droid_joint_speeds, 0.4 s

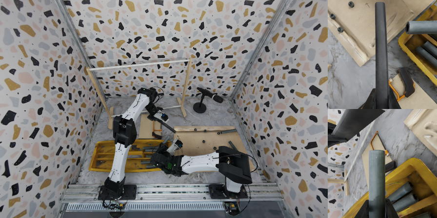R joints 75 105 57 -2 52 103, 233 59 111, 87 18 -46, -28 -58 -76, 19. L joints -21 134 130 -89 34 115, 377 63 155, -24 -51 -83, -73 65 -19, 14. Camera -125 66 894, 64 -2 -77, -1 -100 1

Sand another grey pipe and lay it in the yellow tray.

[0.00, 0.01, 0.02, -0.02, 0.00, 0.02, 1.00, 0.00, 0.00, 0.01, 0.00, 0.00, 0.00, 1.00]
